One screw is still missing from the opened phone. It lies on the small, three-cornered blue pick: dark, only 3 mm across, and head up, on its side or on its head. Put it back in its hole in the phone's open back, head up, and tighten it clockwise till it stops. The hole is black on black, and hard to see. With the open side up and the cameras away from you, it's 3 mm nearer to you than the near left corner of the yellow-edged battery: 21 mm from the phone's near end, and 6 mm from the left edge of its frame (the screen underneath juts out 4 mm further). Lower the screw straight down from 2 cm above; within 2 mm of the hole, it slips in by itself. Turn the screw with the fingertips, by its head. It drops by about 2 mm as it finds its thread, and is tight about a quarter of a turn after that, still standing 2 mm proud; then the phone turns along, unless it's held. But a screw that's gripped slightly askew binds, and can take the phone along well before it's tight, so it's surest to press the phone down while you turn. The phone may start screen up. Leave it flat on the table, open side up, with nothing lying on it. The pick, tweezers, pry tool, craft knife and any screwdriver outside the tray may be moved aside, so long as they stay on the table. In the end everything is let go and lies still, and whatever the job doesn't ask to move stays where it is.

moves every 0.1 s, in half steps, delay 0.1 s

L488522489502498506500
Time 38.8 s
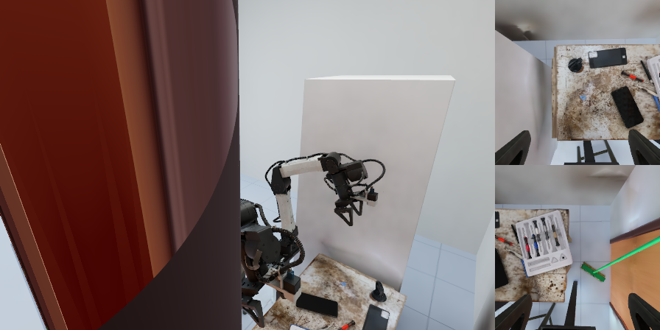C521 R512641363537588471434503425094 L603644465536588470434501425094

L476546479505494509500
L457582461509490516500
L446598451510484518500
L444600448509476516500
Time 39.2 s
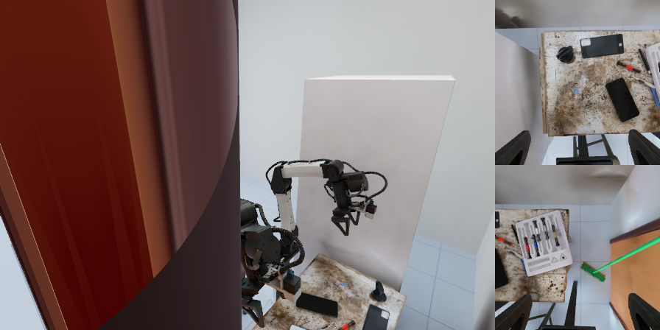C521 R512641363537588471434503425094 L599653461528592473433499426094

L449598449510470515500
L454598448509466513500
L455606443510464515500
L454618442513460518500
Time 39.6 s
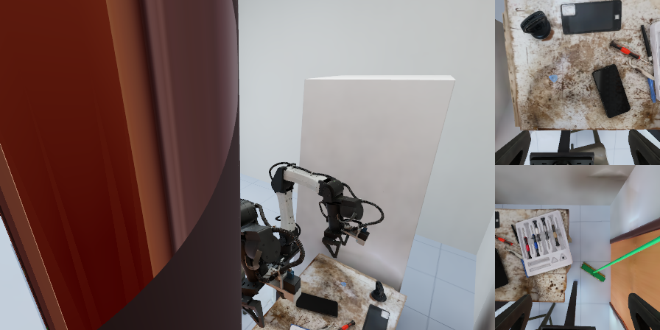C521 R512641363537588471434503425094 L585673451515598484438497422094

L453620440514458519500
L453618440514456519500
L451618439515454516500
L456606448512458513500
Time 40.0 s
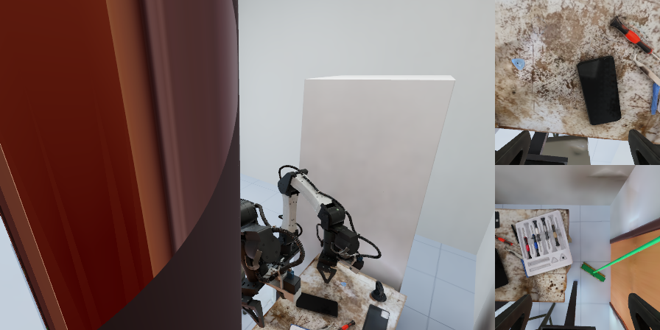C521 R512641363537588471434503425094 L575694442504600497451500413094

L460592455509462513500
L473568470505470509500
L481554482502478509500
L485540495502486506500
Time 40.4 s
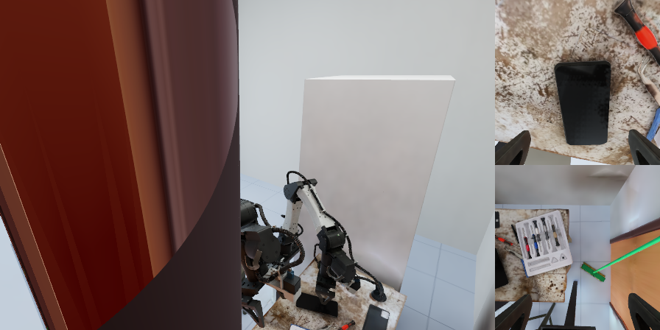C521 R512641363537588471434503425094 L570708435500600503464503407094

L487532501501490504500
L488522505501494504500
L490514506504496504500
L490510506504498504500
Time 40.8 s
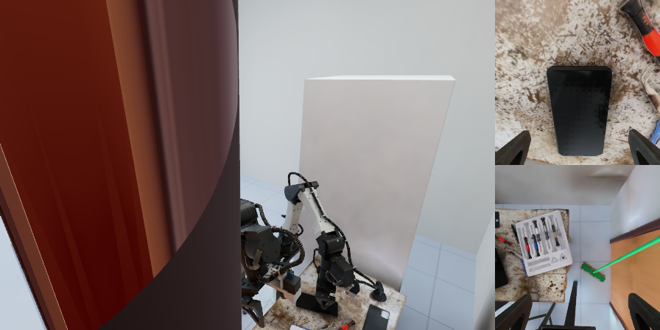C521 R512641363537588471434503425094 L570712434500600501469501405094

L490508506504498504500
L488508508505500506500
L490508509505500506500
L490506509505500506500
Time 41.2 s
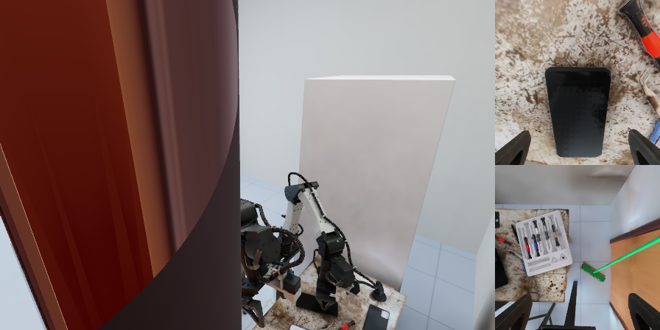C521 R512641363537588471434503425094 L570712434500600501469501405094

L491504511
L492502509
L495502510
L495500510
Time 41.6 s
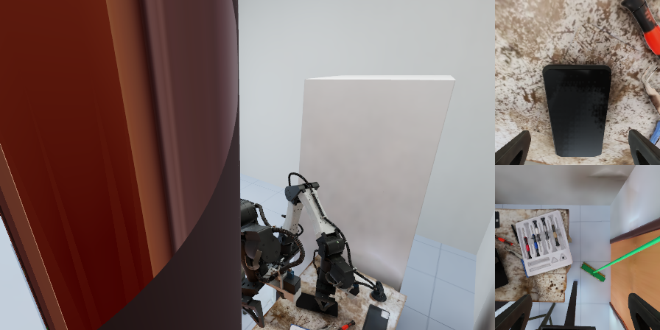C521 R512641363537588471434503425094 L569713434498600501469501405094

L497500508
L497500508
L498500507
hold
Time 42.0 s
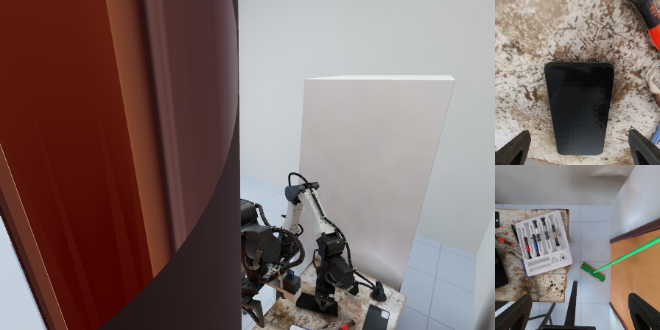C521 R512641363537588471434503425094 L568713435497600503469502405094

hold
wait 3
L500512497
L500524497
L500532494
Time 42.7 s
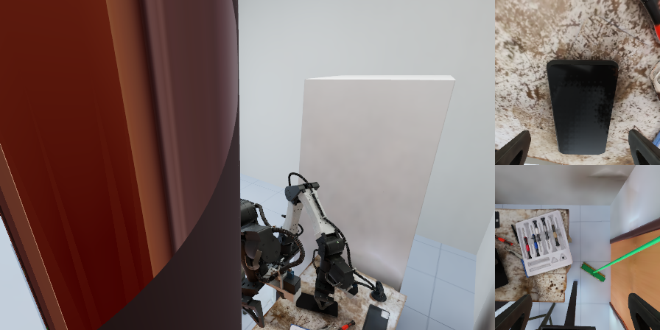C521 R512641363537588471434503425094 L568714436497600504469503405094

L504532486
L507524478490498495500
L509520474489498494500
L509518474490498495500
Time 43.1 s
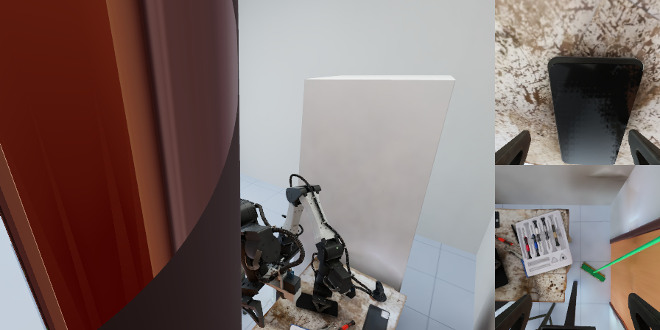C521 R512641363537588471434503425094 L567718438495600508469506405094

L510518475490500495500
L510518478490500495500
L510514478490500495500
L510512478490500495500
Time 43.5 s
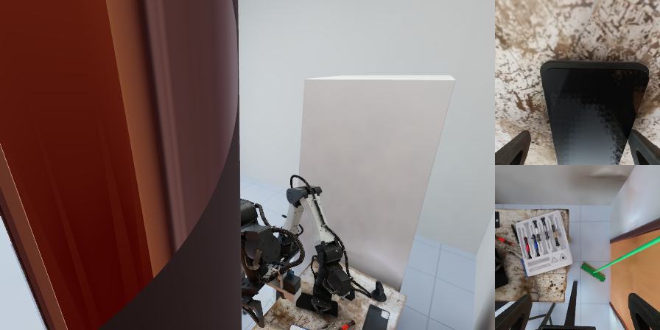C521 R512641363537588471434503425094 L567721437496600507470506405094

L510510478490500495500
L510508481492500497500
L510504481492500497500
L510502481492500497460
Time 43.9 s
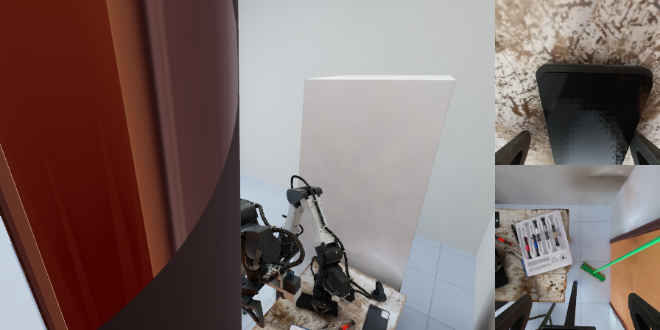C521 R512641363537588471434503425094 L567722437496600507470505405094

L510502481492500497460
L508502482493500495460
L509502484493500495460
L508502485493500495460
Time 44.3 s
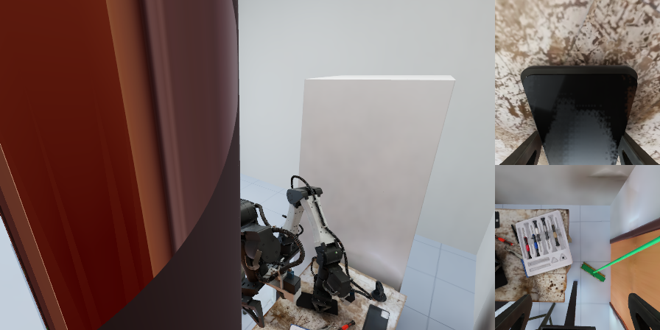C521 R512641363537588471434503425094 L567722437495600506470504405071

L508502488495500497460
L508502488
L508502488
L508502488
L506502489
L506502489
L506502489
L506502489
L506502489
L506502489
L506502489
L506500489
L506500489
L506500489
L506474489
L506446489
L500406484487506503490
L494366478478512511490
R514514519509494492500 L478356485466520525490
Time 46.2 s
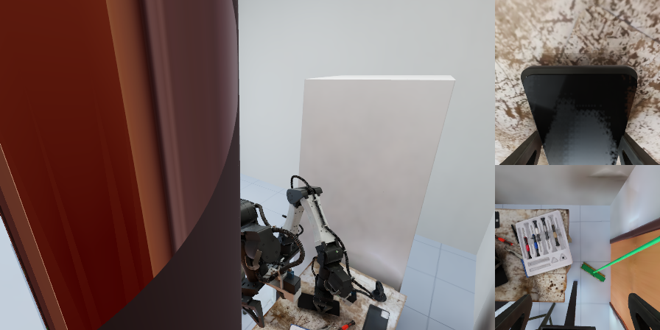C521 R512641363537588471434503425094 L568719433497600501469500405071

R529528541518490484500 L465366496458526537490
R548544569536482468500 L453390507453530547490
R564542587545478455500 L446404505450532552490
R571532592556480445500 L439412503444534552490
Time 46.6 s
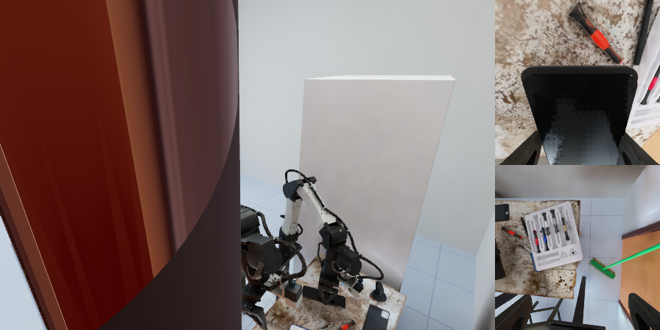C521 R514649368541590484438515423094 L568704427485596479463474411071

R574524589560482441500 L435414502439532552490
R573516582566484442500 L435412496433532548490
R569512581567484443500 L441404485425532545490
R564506575570484446500 L446400478418532540490
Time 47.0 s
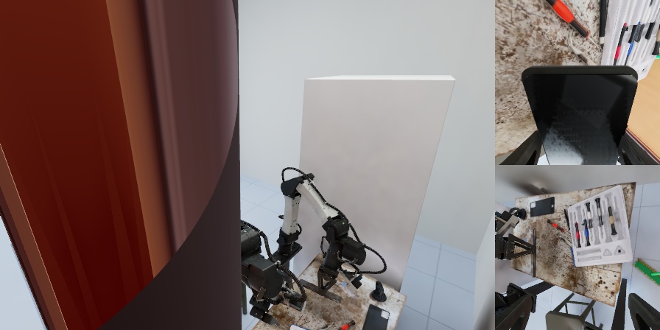C521 R523659381559579515451550429094 L563698427461583460464446424071

R559506573574484448500 L448396477413532534490
R559508573578482452500 L452394479411534526490
R561512574581480455500 L455390479407534516490
R562512579571472450500 L461392481405534504490
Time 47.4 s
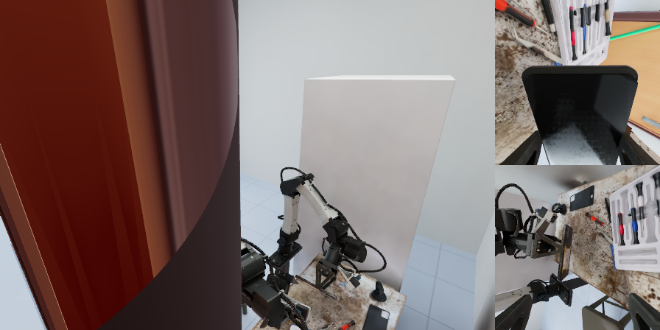C521 R530665392571556543467580450094 L558692424445560442467421449071

R564512585562466443500 L463394485404534494490
R555504571532464434500 L468396488405534486490
R545494554507466424500 L474400491405532477490
R535482533482472417500 L476404494408530469490
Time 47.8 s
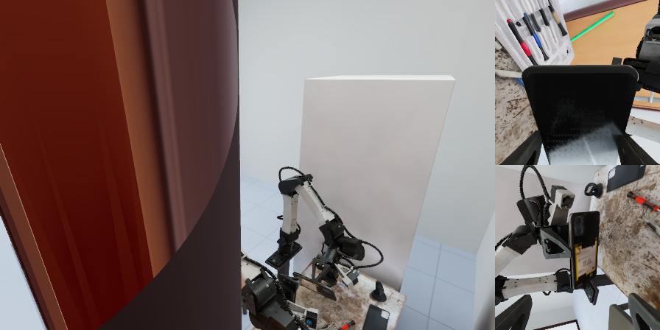C521 R538673405570527566491595470094 L555686420439539431460410484071

R528482526470476415500 L477410499410528462490
R520482520461480417500 L480412499412528455490
R516474515454482418500 L479416500412528452490
R513466512447482416500 L479420503414526448490
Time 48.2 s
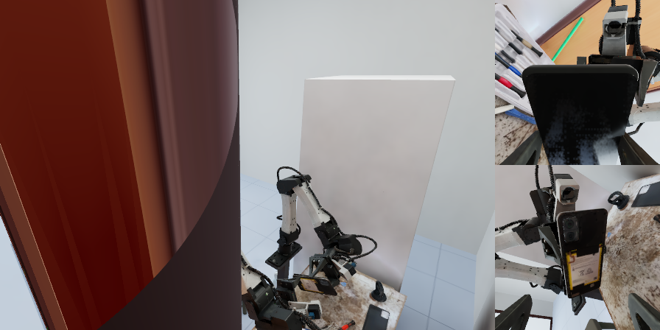C521 R542676408570513570525587458094 L554681418439526425444419517071

R510464515444484416500 L477424504415526447490
R506470519444484419500 L477424507417524443490
R504476520444484422500 L476424506417522440490
R507478517442484423500 L474430507419522438490
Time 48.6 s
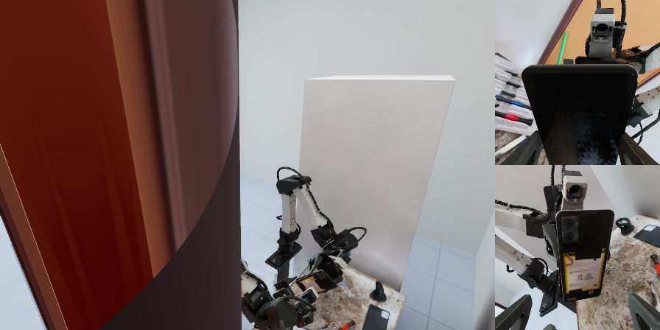C521 R544674410571507571554559440094 L554677416440516422430443543071

R506484516442484423500 L474434507422520439490
R502488517449486433500 L478442506430518445490
R497490518453488440500 L481454506442516453490
R504488526467490457500 L483464507460514466490
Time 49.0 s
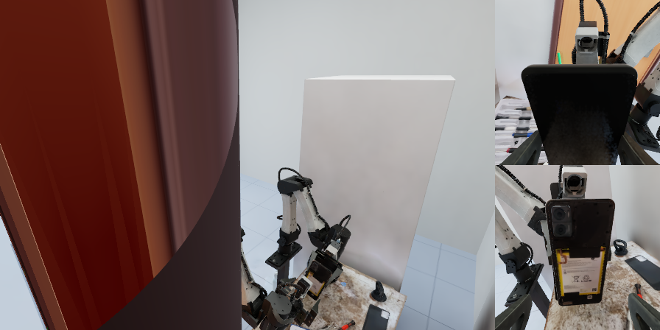C521 R545673411569503572570524433094 L553670416439507421422478559071

R509490532478492472500 L484470509472512477490
R514498533488494484500 L485478510482510486490
R515500526493498493500 L487484509489510491490
R515504516 L487486509495508494490
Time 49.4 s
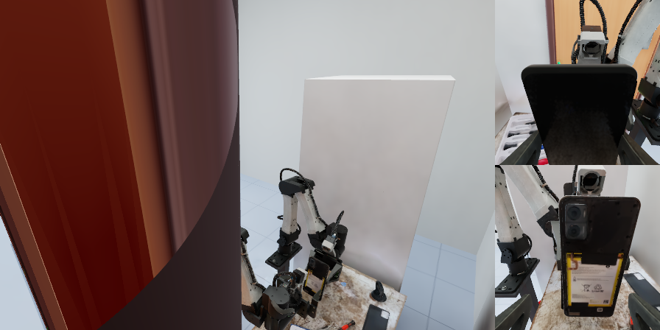C521 R546671416565501576576506435094 L552668416438503422422494562071

R515504511 L488488508496508496490
R512506505 L490488506496506496490
R510506502 L493488504
R507506499 L496488504
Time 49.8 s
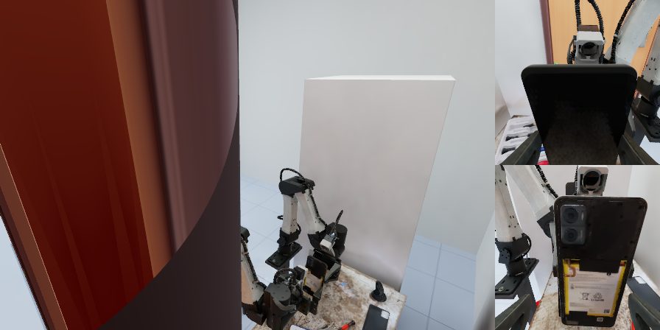C521 R547671418565501576576504435094 L551667416436503423423497564071

R507506499 L499490501
R506506500 L500494500
R506506500 L503498497
R503506500 L503498497
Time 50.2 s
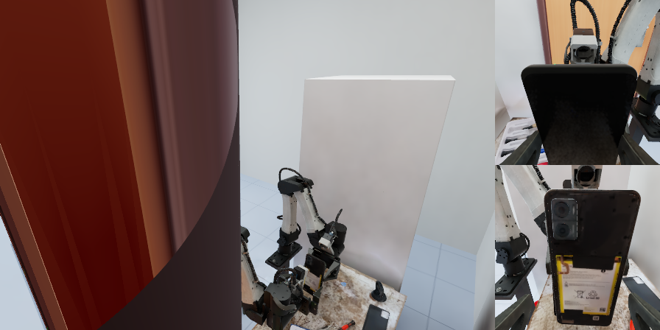C521 R548671418565501576576503435094 L550666417435503424424498565071

R503504500 L503496497
L503496497
L503496497
L503496497
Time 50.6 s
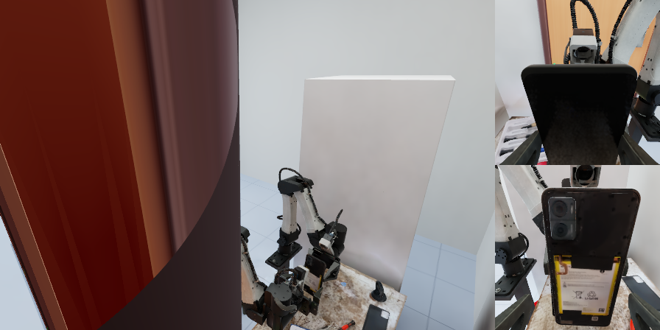C521 R548672418566502575575504434094 L550667417435503424424497565071

L503496497
hold
hold
hold
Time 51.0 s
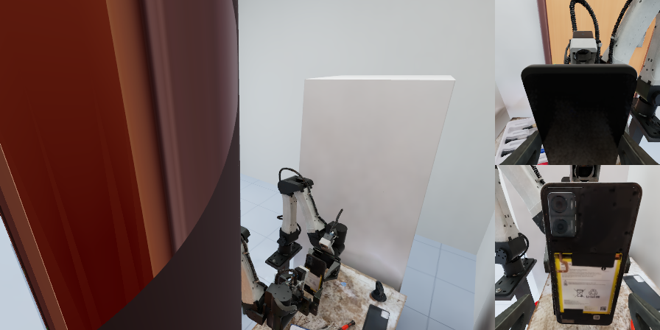C521 R548672418566502575575505434094 L550666417435503424424498565071

hold
R506504498
R510510496
R511508498
R510496499498500494500
R510486502495500491500
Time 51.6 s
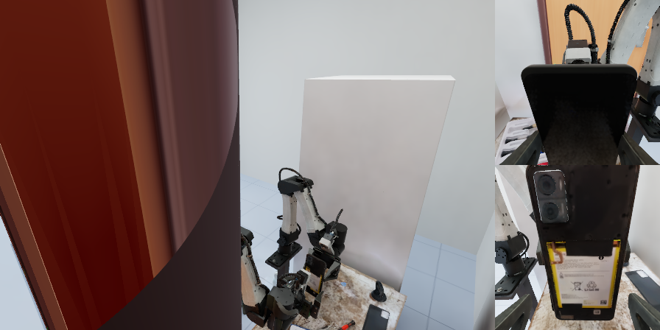C521 R549675418565502576575509435094 L550666417435503424424498565071

R511484504495500491500
R514484506495500491500
R514486506496502493500
R514488506496502493500
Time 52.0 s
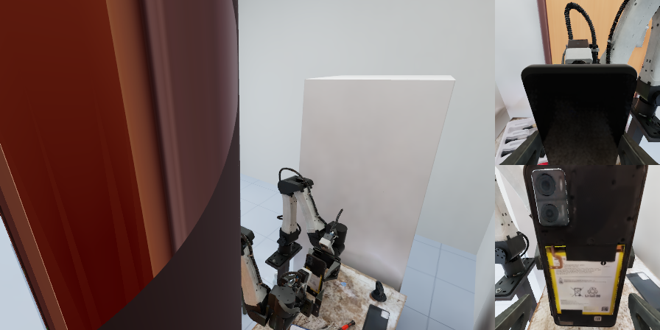C521 R550675419565502576576508435094 L550666417435503424424498565071

R514488504496502493500
R513488502496502493500
R513488502496502493500
R510488499496502493500
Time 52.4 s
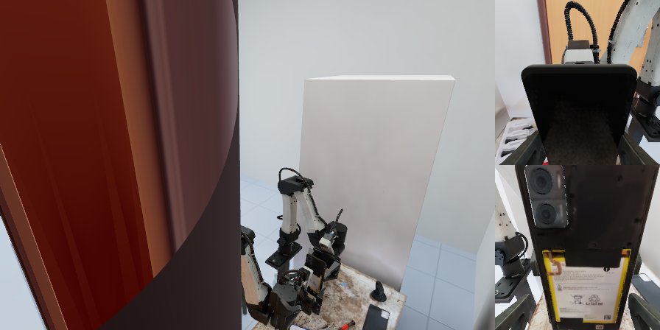C521 R551675421565503576576508435094 L550666417435503424424498565071

R507488499496502493500
R506488498496502493460
R504488496496500493460
R503486497498500491460
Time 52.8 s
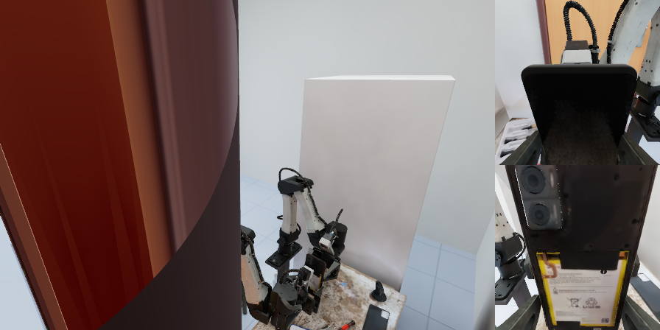C521 R552675421566503575575508434074 L550666417434503425424498565071

R501486499498498491460
R501486499496498493460
R501488499496498493460
R501488499496498493490
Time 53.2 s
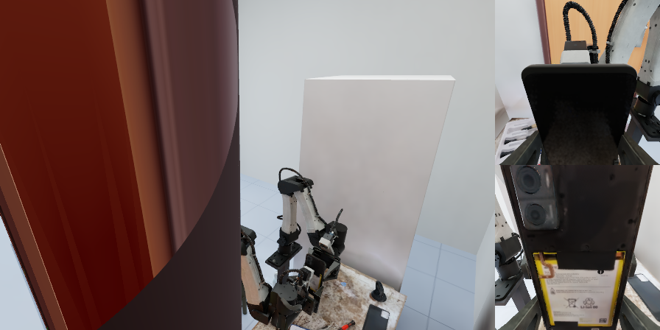C521 R552675421566502575575508434072 L550666417434503425424498566071

R500490500498498494490
R500490500
R500492500
R499492501
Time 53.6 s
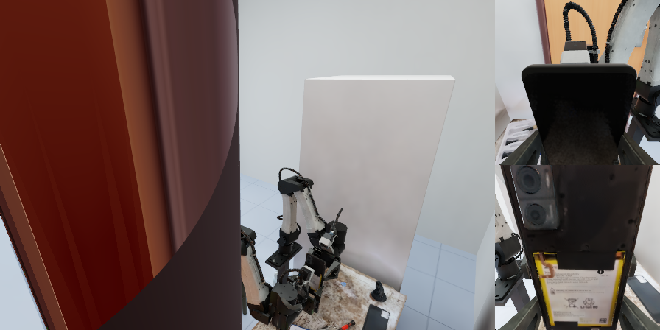C521 R553675421566502575575507434072 L550666417435503424424499565071

R499492501 L500504500
R499494501 L500506500
R499494501 L500506500
R499494501 L500506500
R499494501 L500506500
R499496501 L500506500
R499496501 L500506500
R499496501 L500506500
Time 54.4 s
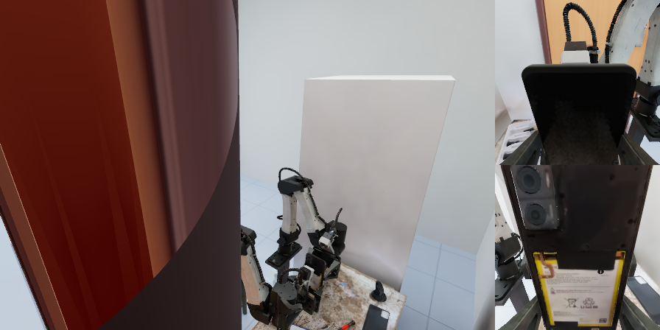C521 R553674420566502575575506434072 L550665417435503424424500565071

R499496501 L500506500
L500506500
L500506500
L500506500
L500506500
L500506500
L500506500503500503523
L500506500503500503523
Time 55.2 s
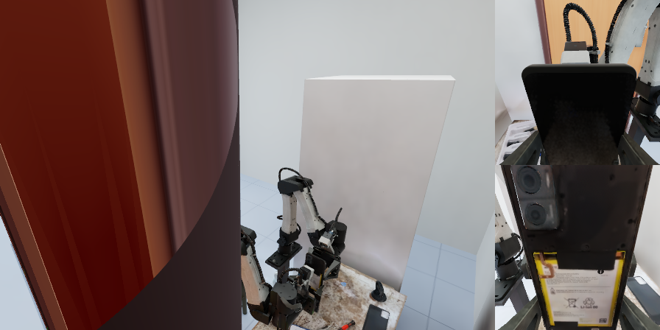C521 R553674421566502575575505434072 L550665417435503424424500565072

L500506500503500503520
R500512497505506509490 L497504503
R502518496506508513490 L496504504
R502518496506508513490 L496502504
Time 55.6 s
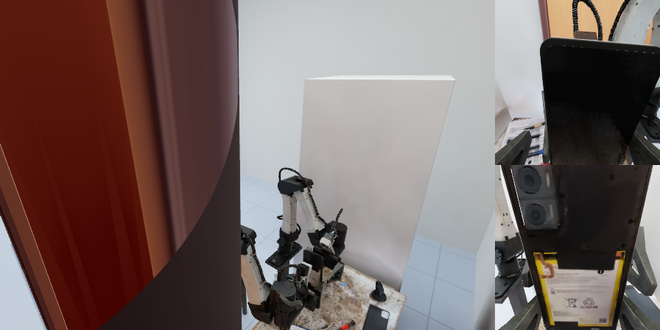C521 R552671421563500577577498437072 L551666417436503424424498564093

R500518497506506513490 L497500503
R500516497506506510490 L498498504
R500514497504506507490 L508496515
R500510497501504504490 L517496525
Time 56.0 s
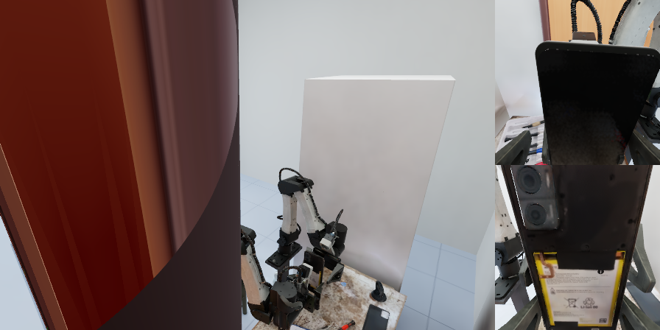C521 R552673421564501577577503436072 L551666417436503424424496564093

R503504497 L524496533500502500500
L525494540503504503500
L514494533517506519500
L503496527531506534500
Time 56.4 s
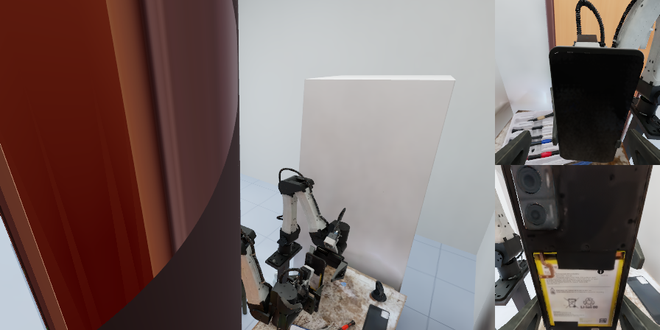C521 R552674421566502575575507434072 L556667420438503422422493562093

L496496520547506550500
L497494518557504562500
L502492514563502568500
L505488514565500570500
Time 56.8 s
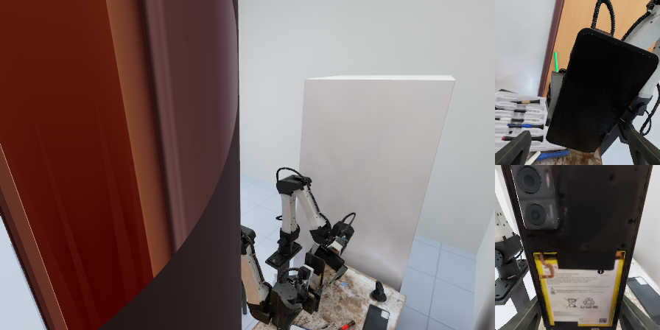C521 R552674421566502575575505434072 L556670422437506423427461556093

L503488516568500573494
L502488517568500576494
L499488517568500576495
L497492518568498576500
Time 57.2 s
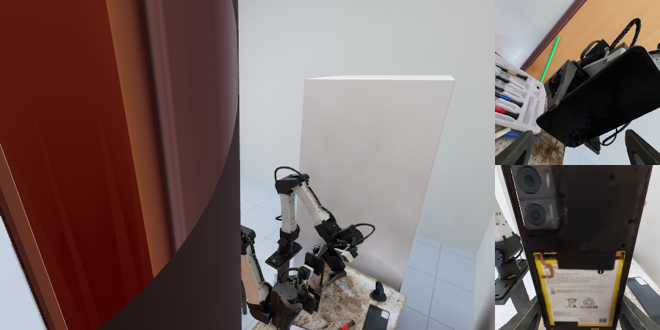C521 R552674421566502575575505434072 L558671422436510424447423535087

L500496518569498578500
L503498519570496579500
L506500522572494575493
L507502526572490570493
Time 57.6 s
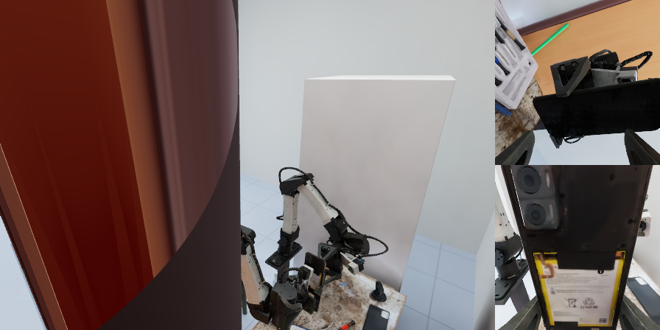C521 R552674421566502575575505434072 L559673424433512426479402503085

R501500501501500504490 L516510534577486560486
R504502502504500510490 L525516540579484550490
R510512505508502530490 L542530548585482529479
R514522506513502548490 L550542557590482511484
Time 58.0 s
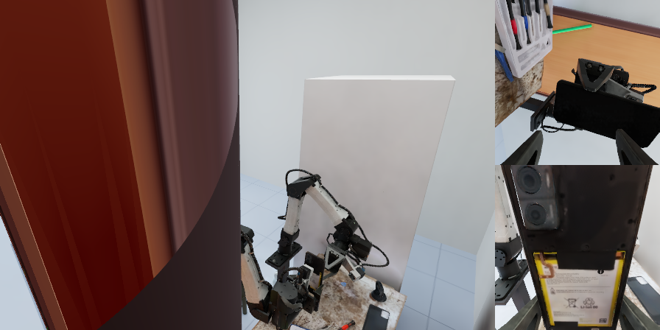C521 R552674421566502575575506434072 L562677427434520427503404471070

R520538514509504567490 L557552564589484488475
R522558518504506582490 L561562569588486473483
R520580522485506586490 L564566572587488460475
R510594526467504586490 L568564573586488453483
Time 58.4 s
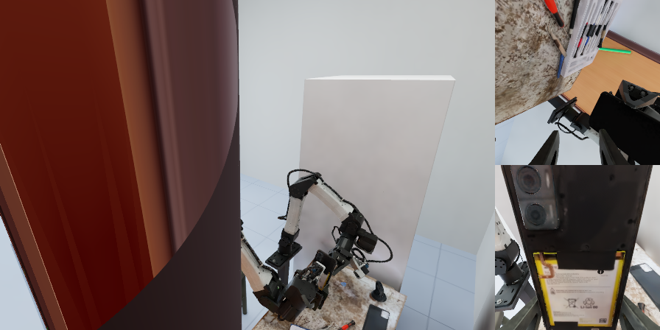C521 R558673421566517574570523432072 L573688436444556439503428431034

R501596526446496572490 L576562574584486447482
R493600522434488561490 L585558575581486441490
R488604516427478554490 L595560574579480438494
R485600513426470547490 L606560574576474438500
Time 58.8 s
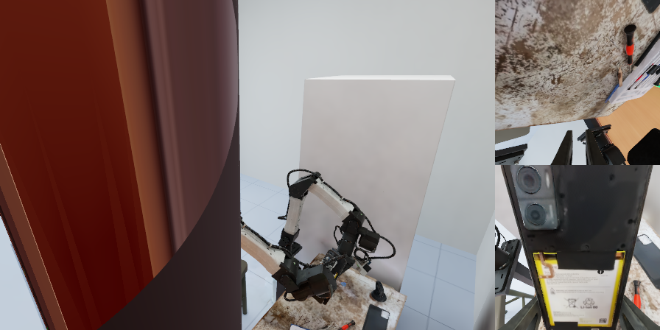C521 R564680426557552564564521426072 L582700448463587468495464407012

R487586509425462539490 L604562569564470443500
R487576506429454534490 L594570567555468454500
R488572505432448531490 L564566551539476468500
R489570502434444531490 L543554534525484477500
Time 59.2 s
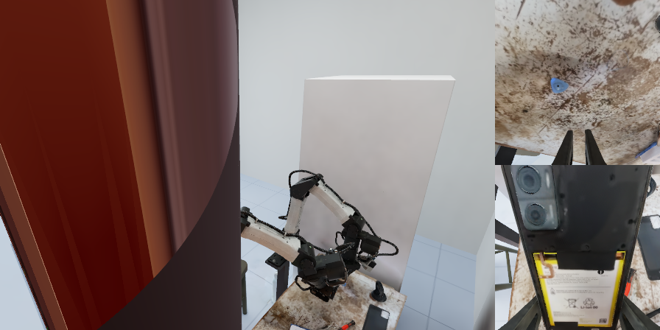C521 R566687428540578549573505432072 L594709457486599491500491400012

R487570503439440533490 L529532517514490485500
R486568505441436533490 L521518508506494489500
R486568505445432535490 L514510506505498493500
R483566505450428537490 L507506507504498496500
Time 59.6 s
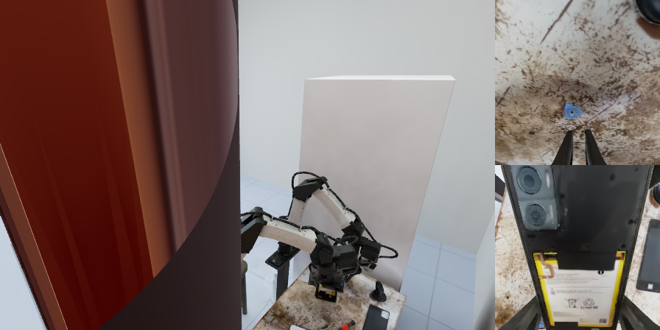C521 R571694431521594526591491460072 L599716460495600499507500400012

R480578502457432536490 L504502507
R473592500462438536490 L502502509
R466598495474456534490 L501502510
R466598495483470529490 L501502510
